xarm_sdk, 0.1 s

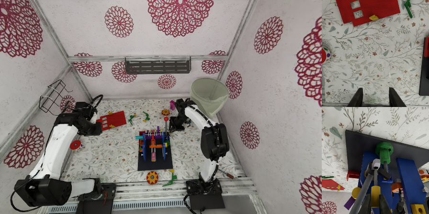R 310 -134 144, -13 45 -88, -96 -28 -1, 12. L 269 303 233, 31 0 -95, 2 -100 1, 34. Camera -116 -46 884, 65 -3 -76, -4 -100 0
right.set_servo_cartesian([310.2, -133.8, 143.9, -179.6, 28.1, -73.3])
right.set_gripper_position(106)
left.set_servo_cartesian([269.1, 303.0, 232.6, 179.3, -18.2, 1.4])
left.set_gripper_position(304)

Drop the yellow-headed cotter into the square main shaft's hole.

right.set_servo_cartesian([310.0, -133.6, 143.9, -179.9, 27.2, -73.6])
right.set_gripper_position(0)
left.set_servo_cartesian([268.9, 303.0, 232.4, 179.4, -18.2, 1.3])
